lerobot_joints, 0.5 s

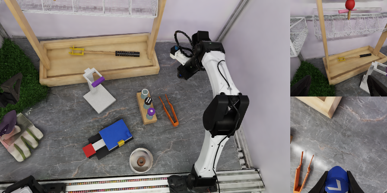R joints -1 125 116 -70 -9 -41, 471 -295 118, 20 14 -97, 62 -78 1, 30. L joints 25 53 53 -11 39 8, 326 333 346, 95 -25 -17, -25 -97 -1, 90. Camera 5 -6 865, 42 -13 -90, -6 -99 11
{"right_j1.pos": -1.1, "right_j2.pos": 125.3, "right_j3.pos": 116.4, "right_j4.pos": -70.1, "right_j5.pos": -8.9, "right_j6.pos": -40.9, "right_grip.pos": 33, "left_j1.pos": 24.9, "left_j2.pos": 53.3, "left_j3.pos": 52.7, "left_j4.pos": -11.3, "left_j5.pos": 38.7, "left_j6.pos": 8.3, "left_grip.pos": 99}

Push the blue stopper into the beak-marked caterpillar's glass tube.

{"right_j1.pos": 9.7, "right_j2.pos": 118.3, "right_j3.pos": 110.2, "right_j4.pos": -70.6, "right_j5.pos": -3.3, "right_j6.pos": -16.7, "right_grip.pos": 26, "left_j1.pos": 24.9, "left_j2.pos": 53.3, "left_j3.pos": 52.7, "left_j4.pos": -11.3, "left_j5.pos": 38.7, "left_j6.pos": 8.3, "left_grip.pos": 100}
